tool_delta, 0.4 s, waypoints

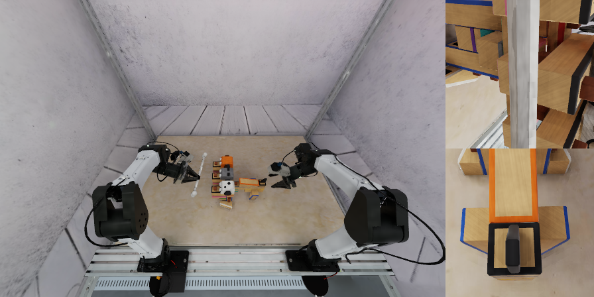R 239 628 339, -70 72 2, 1 -2 100, 56. L -115 580 327, 87 49 -4, 49 -87 -1, 9. Camera 784, 0 76 65, 100 0 0

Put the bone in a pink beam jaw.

R502498501501502500499 L488491507486510502491
